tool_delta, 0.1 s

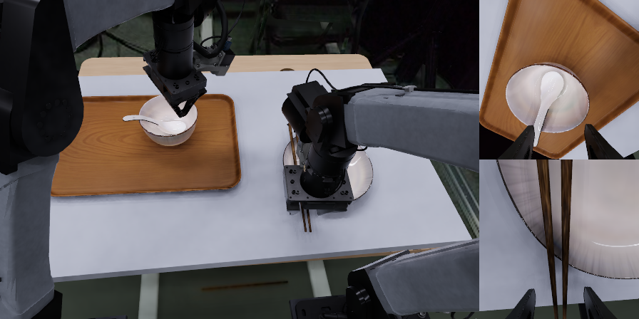R 144 525 283, 0 100 0, 100 0 2, 49. L -97 444 456, -10 99 9, 59 13 -80, 51. Camera 564, 4 80 59, 100 -5 0

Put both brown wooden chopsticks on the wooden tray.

R500500500500500500499 L507486506494502516501
